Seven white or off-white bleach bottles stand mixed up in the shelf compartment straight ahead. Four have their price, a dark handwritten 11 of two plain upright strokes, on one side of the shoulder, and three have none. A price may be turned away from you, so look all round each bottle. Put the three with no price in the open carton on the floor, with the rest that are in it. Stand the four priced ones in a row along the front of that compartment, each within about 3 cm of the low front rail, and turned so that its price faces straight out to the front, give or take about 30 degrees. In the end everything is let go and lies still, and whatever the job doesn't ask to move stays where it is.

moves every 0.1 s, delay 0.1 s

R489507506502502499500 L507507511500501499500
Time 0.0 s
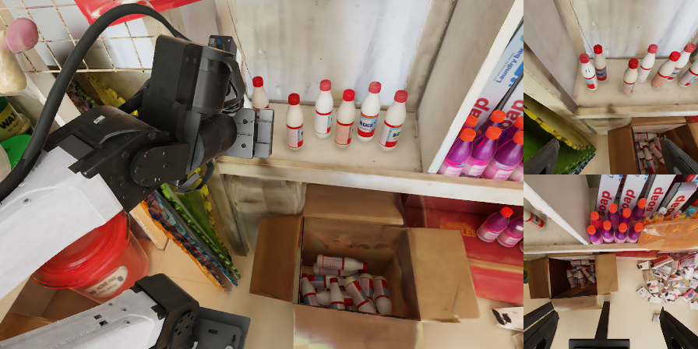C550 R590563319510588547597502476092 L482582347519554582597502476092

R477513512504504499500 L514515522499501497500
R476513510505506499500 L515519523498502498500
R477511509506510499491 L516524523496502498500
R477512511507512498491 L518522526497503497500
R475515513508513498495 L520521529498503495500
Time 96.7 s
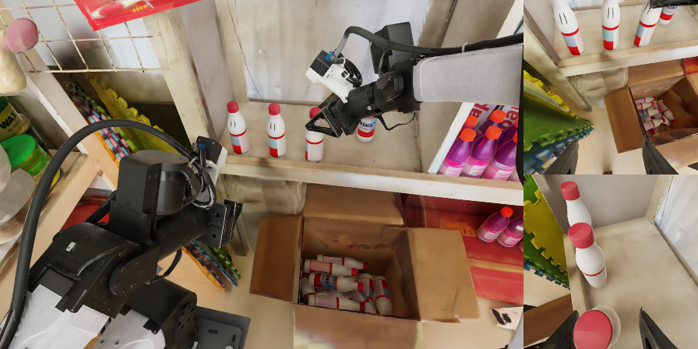C550 R515611378430558542552501585053 L472609328531564571592500460056

R503487500499528500500
R506488502499531500500
R508491503499532500500
R509493503499533499500
R511492504500533499500
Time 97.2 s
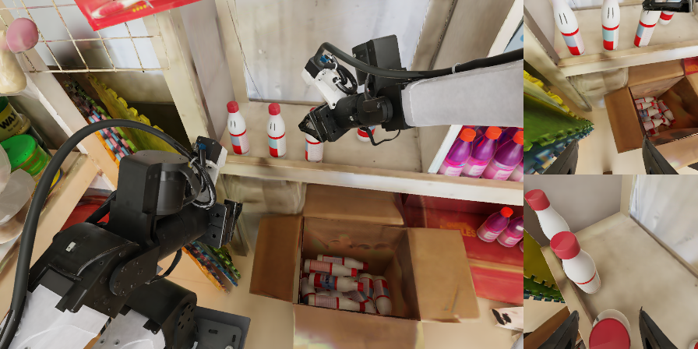C550 R513611378447559560575501566053 L472609328531564571592500460056

R512490504501533500500
R513488505502534500500
R513488504503534500500
R513486504504533500500
R514486503504533500500
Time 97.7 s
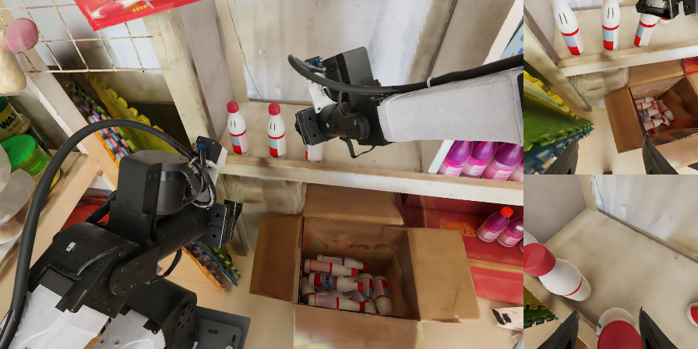C550 R513612378471562573593501536053 L472609328531564571592500460056

R515486504504529500500
R513484505505525500500
R510482508506518500500
R508485507505512500500
R506489506504508500500
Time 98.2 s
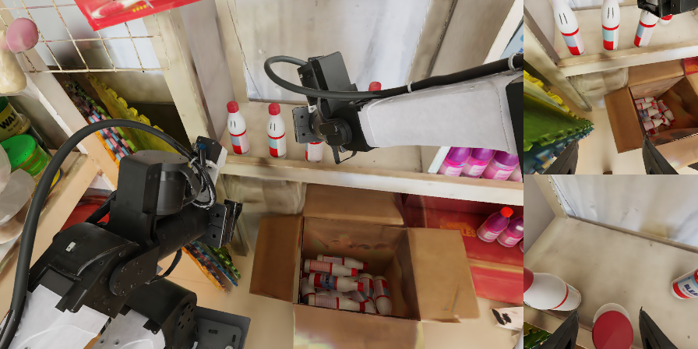C550 R516611377492561579599500510053 L472609328531564571592500460056

R504491504503505499500
R503491504503504499500
R502491504503503499500
R501492503502503500500
R500495502
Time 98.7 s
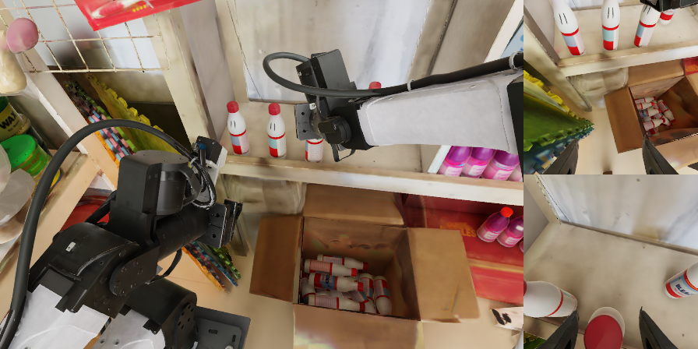C550 R517609378496560580600499505053 L472609328531564571592500460056

R500497501
hold
hold
hold
R499500500500499500493
R499500500500499500493
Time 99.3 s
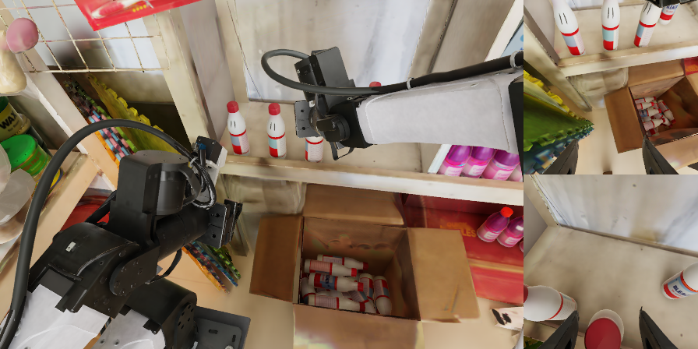C550 R517608379497559581600499504053 L472609328531564571592500460056

R499500500500499500486
R499500500500499500486
R499500500500499500486
R499500500500499500486
R500500500500499500486
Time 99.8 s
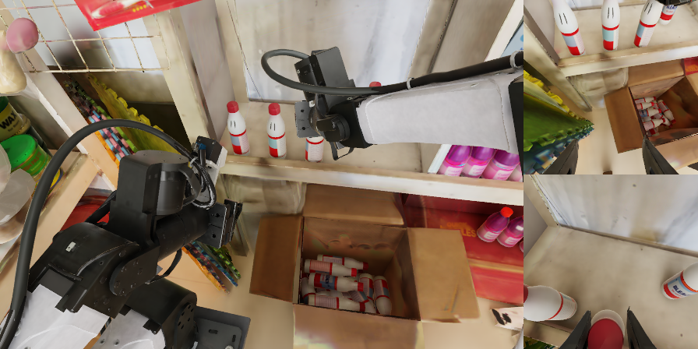C550 R517608379497559581600499504028 L472609328531564571592500460056

R500501500500500500486
R500501500500500500486
R500501500500500500493
R500501500500500500493
R500494500500498500493
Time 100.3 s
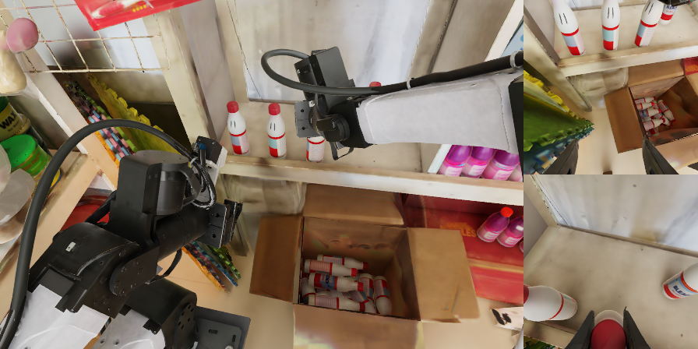C550 R517608379497559581600499504024 L472609328531564571592500460056

R500487500
R499484500500491500490
R499481500501486501490
R497482500502479501490
R497483499502475502490
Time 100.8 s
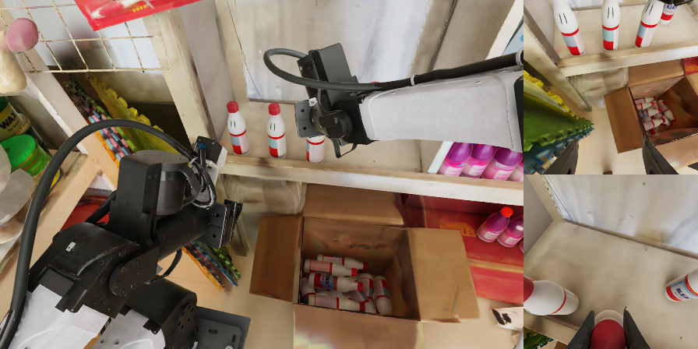C550 R516608379491561579599498512024 L472609328531564571592500460056

R497485497503472502490
R496489494502471501490
R494491492502469501490
R493491491502469501490
R492491491502468501490
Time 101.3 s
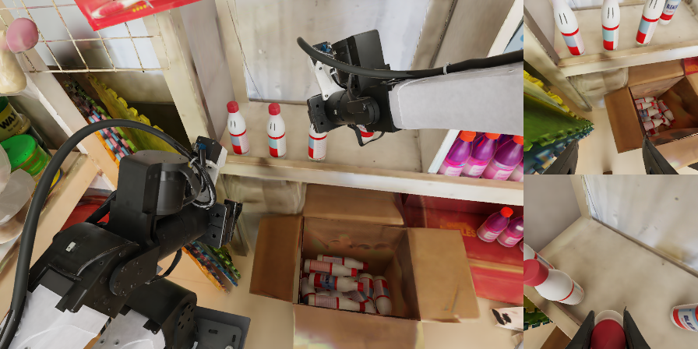C550 R517607380467561572591500541024 L472609328531564571592500460056

R492490493502468502490
R490487496503468503490
R490490498503468503490
R491495496503468503490
R491496496503468503490
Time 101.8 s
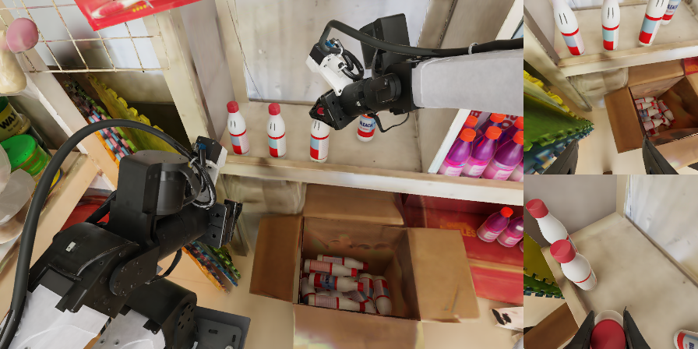C550 R516606378444562555571502570024 L472609328531564571592500460056

R492494496504473503490
R493492497505477504490
R494491497505484504490
R496493498504490504490
R498495498502494503490
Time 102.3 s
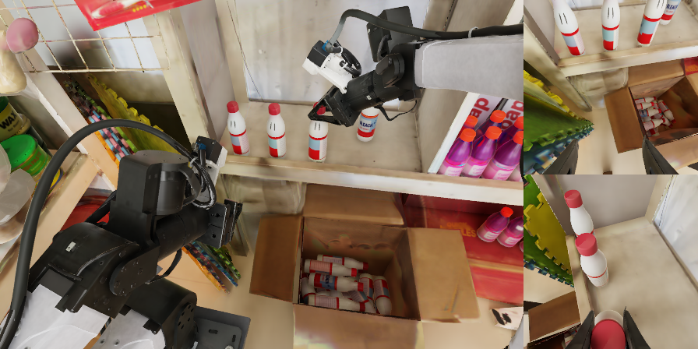C550 R515606378431561539550501586024 L472609328531564571592500460056

R499496499500496503490
R500497500500497503490
R500497500500498503490
R500498500
R500498500
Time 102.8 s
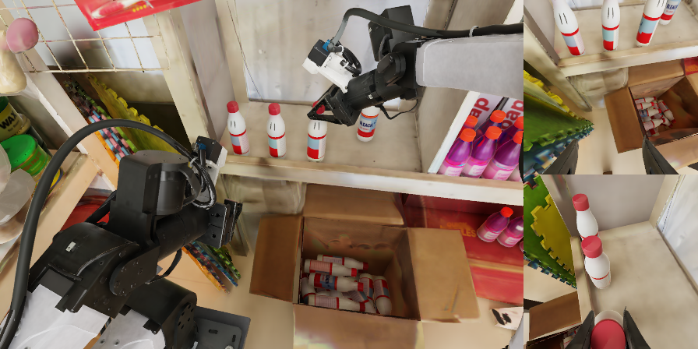C550 R514605377429559537547501588024 L472609328531564571592500460056

hold
hold
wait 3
R500505500
R500509500
R500511500
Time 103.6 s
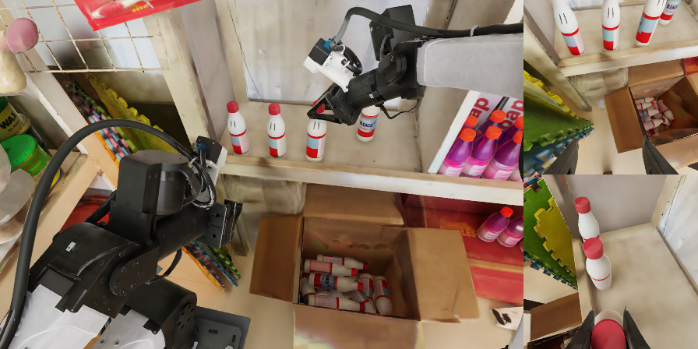C550 R514604378427558537546501589024 L472609328531564571592500460056

R500514497
R501514496
R501514495
R501514494497500499490
R501513494
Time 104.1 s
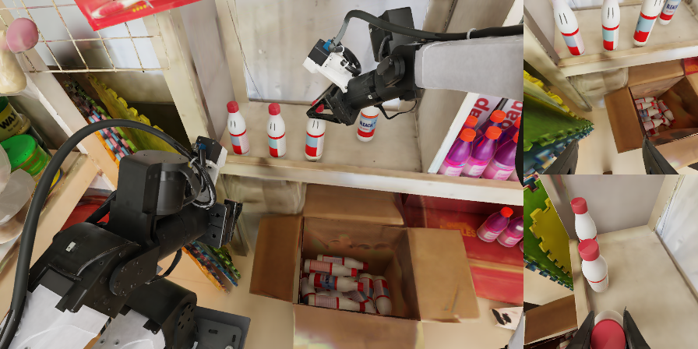C550 R514605379427557538546500589024 L472609328531564571592500460056

R501512494
R501512494
R501512494
R501509496
R500504498
